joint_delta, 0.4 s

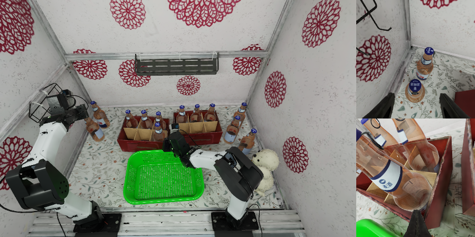R joints 42 100 51 21 5 34, 368 10 135, 72 52 -46, 32 -84 -44, 0. L joints 17 92 83 -26 -1 0, 452 449 286, 79 25 -56, 31 -95 1, 63. Camera -128 -63 865, 67 0 -74, -1 -100 -1

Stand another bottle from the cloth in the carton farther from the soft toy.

R500506498479500498500 L503525497434499503501
